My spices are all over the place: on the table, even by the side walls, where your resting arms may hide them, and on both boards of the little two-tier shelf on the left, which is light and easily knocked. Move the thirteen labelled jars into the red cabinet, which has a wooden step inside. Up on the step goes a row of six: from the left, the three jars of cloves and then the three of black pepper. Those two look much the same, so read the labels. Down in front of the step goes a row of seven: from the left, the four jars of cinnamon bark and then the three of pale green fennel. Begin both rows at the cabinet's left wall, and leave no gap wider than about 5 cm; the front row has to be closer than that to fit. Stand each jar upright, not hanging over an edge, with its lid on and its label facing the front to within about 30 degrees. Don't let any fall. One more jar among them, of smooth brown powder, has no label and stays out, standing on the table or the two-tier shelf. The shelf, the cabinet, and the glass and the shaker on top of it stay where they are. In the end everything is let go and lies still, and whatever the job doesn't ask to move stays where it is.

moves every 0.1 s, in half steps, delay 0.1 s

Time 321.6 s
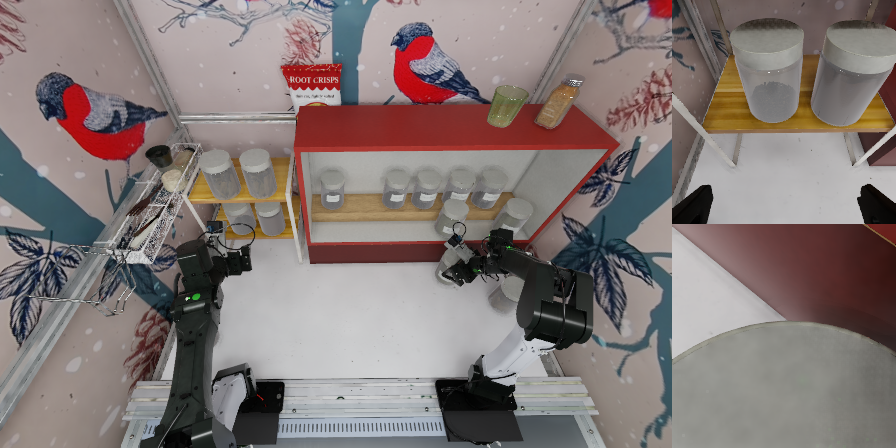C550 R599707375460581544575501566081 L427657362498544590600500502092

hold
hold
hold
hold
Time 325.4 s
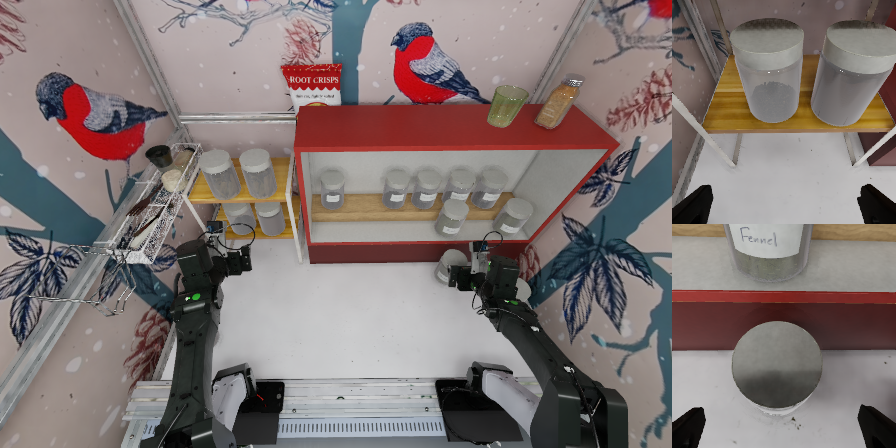C550 R599686363503554584600498497091 L427657362498544590600500502092

R507468494547558501500
R506474491544558502500
R506480490542554502500
R506482490539550500500
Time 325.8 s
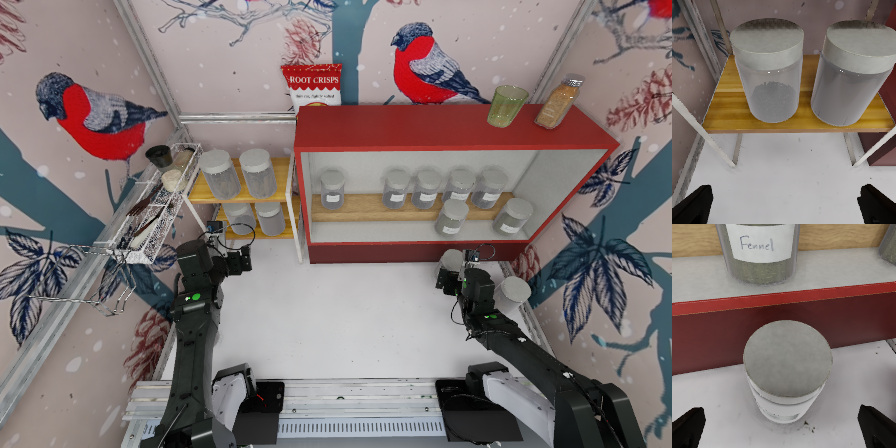C550 R593688361522541588597497477091 L427657362498544590600500502092

R514480491534542501500
R517478494530534501500
R519478497525528503500
R512486498520520504500
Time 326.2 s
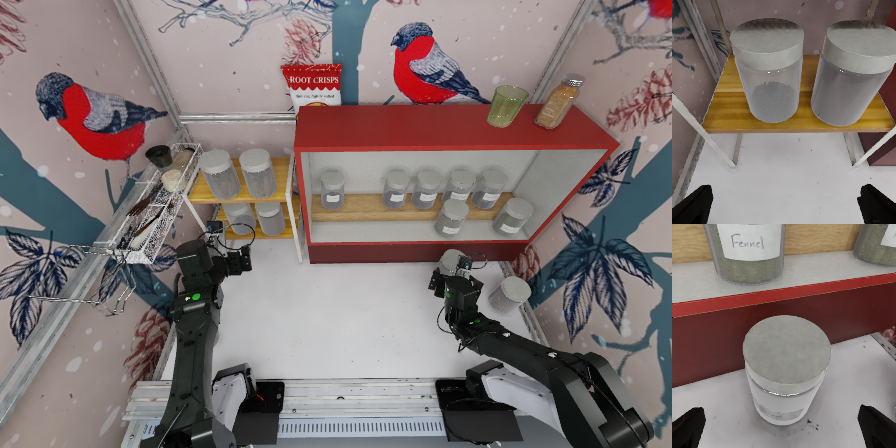C550 R593690360533534588594496466091 L427657362498544590600500502092

R507492498516516502500
R505496498514514501500
R503498497513512501500
R503494497513512501500
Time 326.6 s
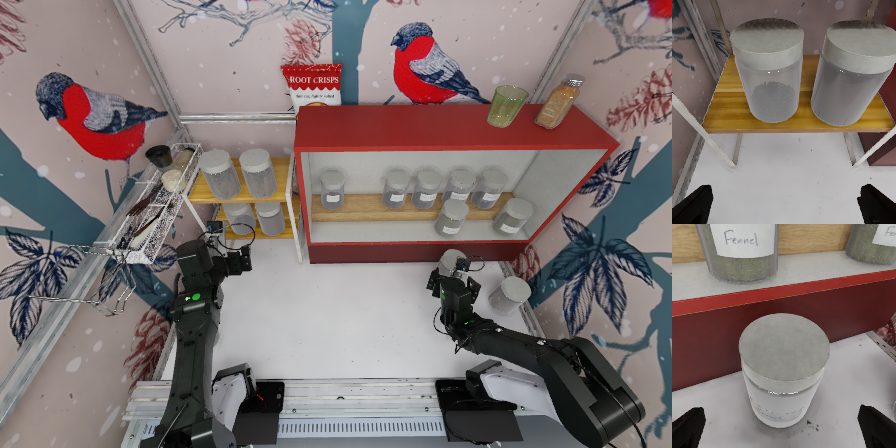C550 R592692360536533587593495463091 L427657362498544590600500502092

R506490496512512503500
R506486496514510503500
R508484497514510503500
R508486497511508504500
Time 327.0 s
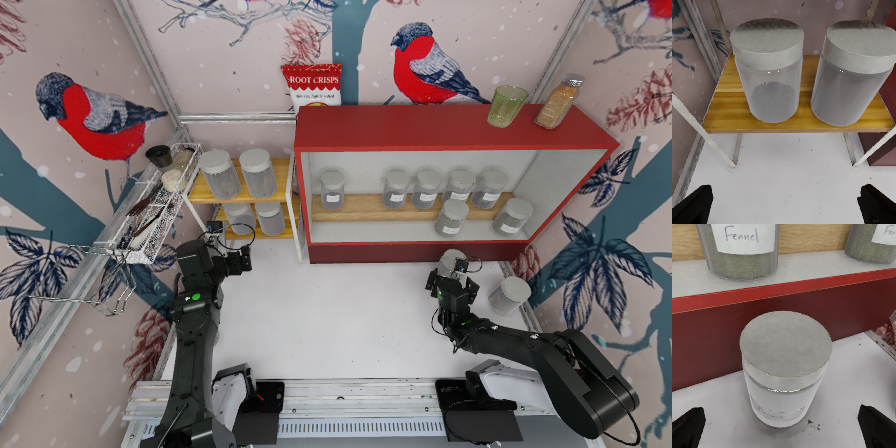C550 R592692360538531587592495462091 L427657362498544590600500502092

R508488497509508504500
R506488496509508504500
R506488496507508503500
R503492497506506502500
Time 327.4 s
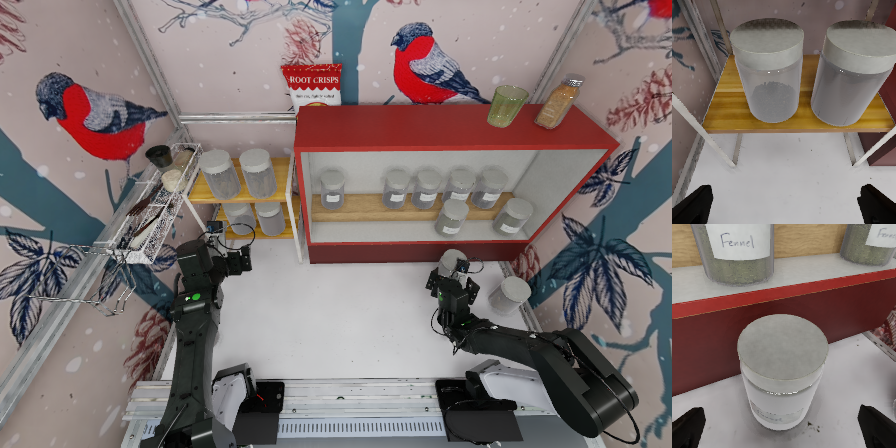C550 R592691360539530587592497460091 L427657362498544590600500502092

R505494498
R503496499
hold
hold
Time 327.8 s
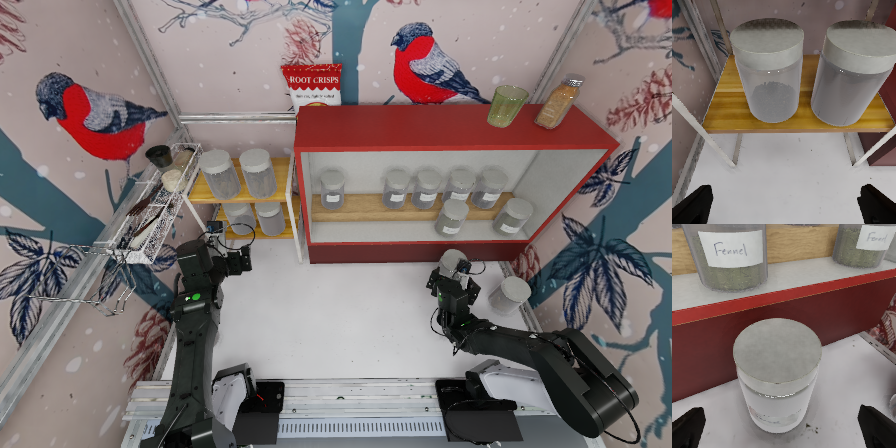C550 R593691360541528587591498458091 L427657362498544590600500502092

hold
hold
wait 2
R496500522506494500500
R494498543512492503500
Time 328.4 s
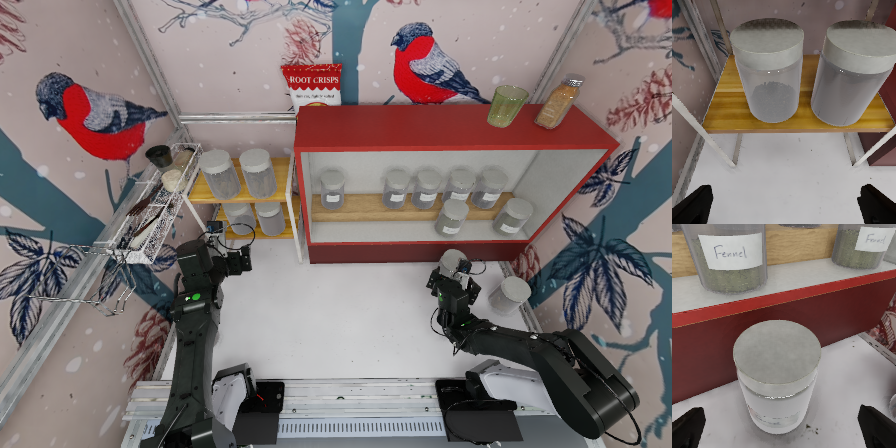C550 R593690360541527587591499458091 L427657362498544590600500502092

R498510553508492501500
R505514553506494500500
R502506550508494501500
R500500548508494501500
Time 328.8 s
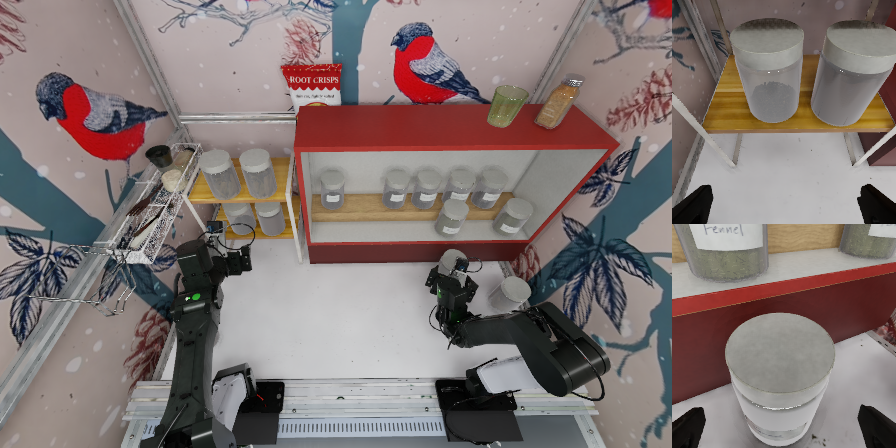C550 R594696364541529587591498458091 L427657362498544590600500502092

R501498541508494501500
R502498538506494500500
R501502535506494500500
R501504535504494500500
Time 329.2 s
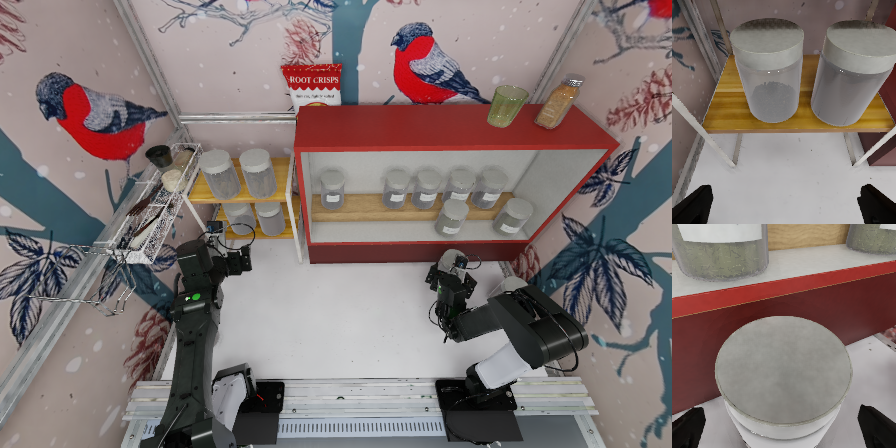C550 R596698368540528587591499458091 L427657362498544590600500502092

R501506535504494500500
R504506534504494500500
R504508534503494499500
R504508534
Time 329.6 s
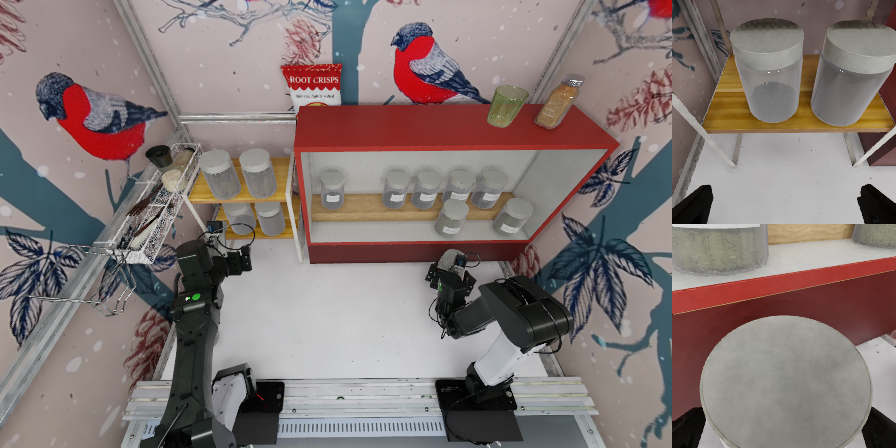C550 R597701372540528587591499459091 L427657362498544590600500502092

R502508533
R502510533
R505516530501496498500
R508518529498498499500
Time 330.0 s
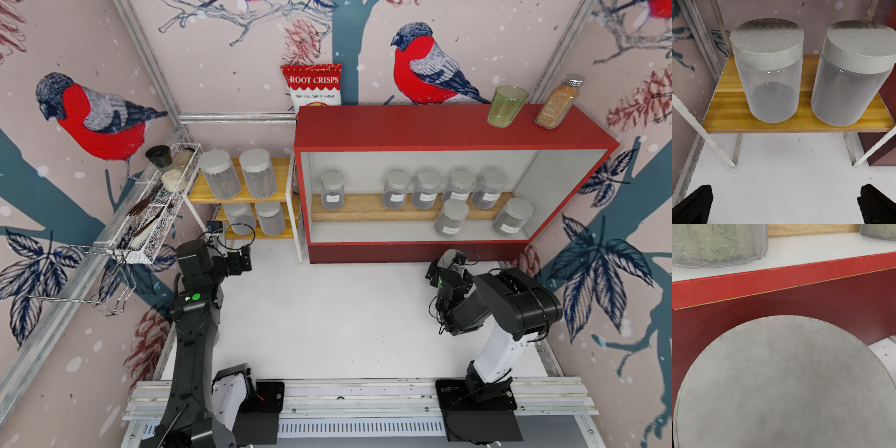C550 R598703374540528587591499459091 L427657362498544590600500502092

R507518516
R504516501496498499500
R501514498
R501512498
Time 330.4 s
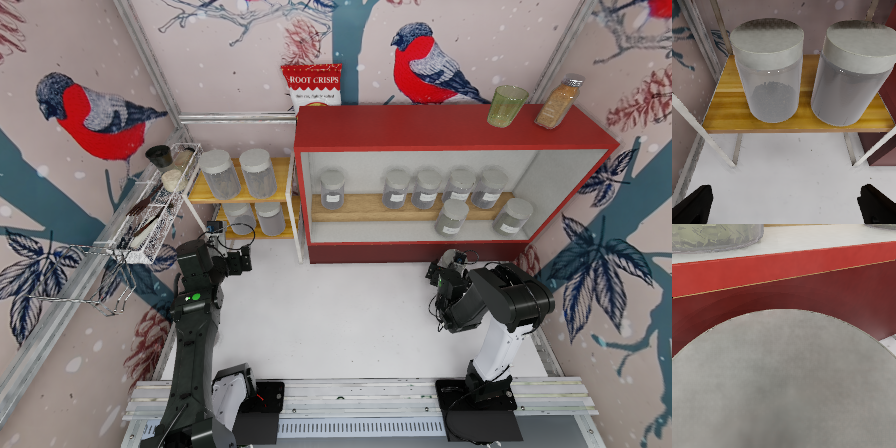C550 R599705376540529587591499458091 L427657362498544590600500502092

R499510502498496499494
R499508502498496499494
R499510502496496499488
R500510500496498499488
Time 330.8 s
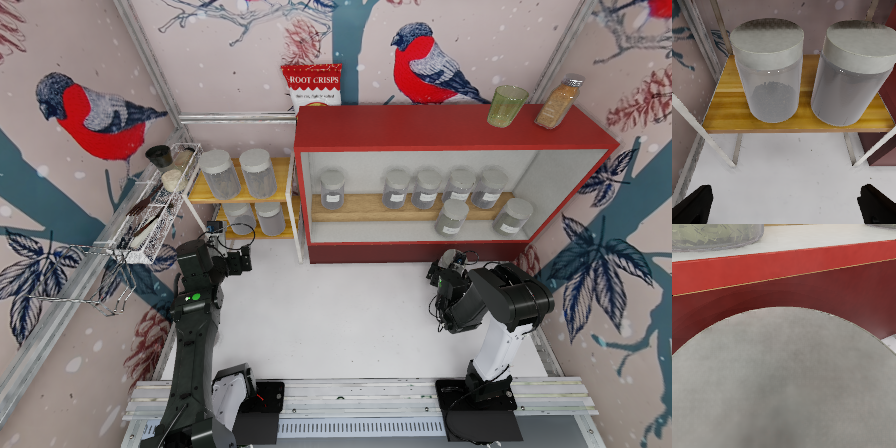C550 R599705376540529587591499459082 L427657362498544590600500502092

R500508500496498499488
R500506500496498499488
R500506500496498499494
R500506500496500499494
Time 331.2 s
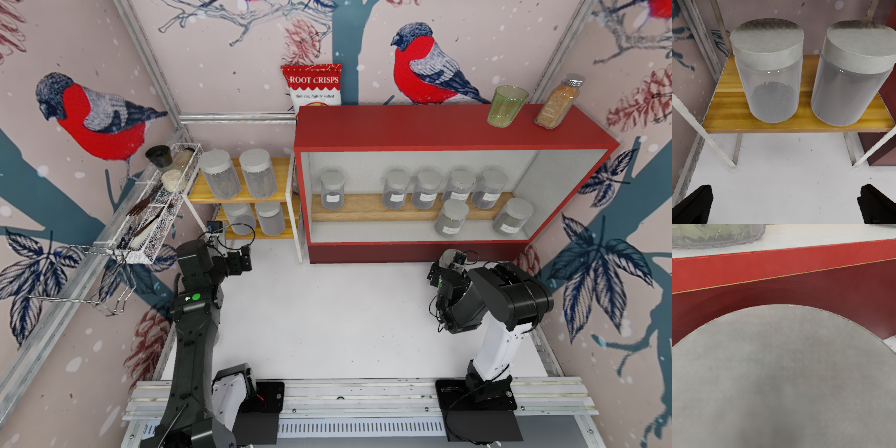C550 R599705376539528588591499460080 L427657362498544590600500502092

R500496504496500499494
R500484511494500498504
R500462506498500499500
R499442502502502501500
